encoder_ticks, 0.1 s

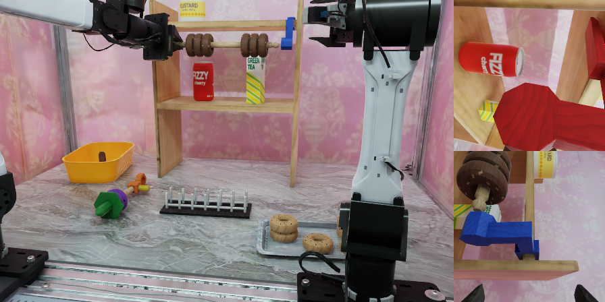R joints -11 88 82 5 -61 -91, 435 -238 426, 63 77 -1, 0 1 100, 74. L joints -28 87 79 -2 -7 -94, 448 90 374, 92 -36 -18, 18 -2 98, 13. Camera -508 -185 358, 96 15 -25, 16 -99 0
1926,3047,2982,2107,1348,1018,74,1734,3040,2951,2024,1973,976,13

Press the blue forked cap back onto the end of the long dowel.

1926,3047,2982,2107,1348,1018,74,1735,3037,2951,2028,1976,976,0
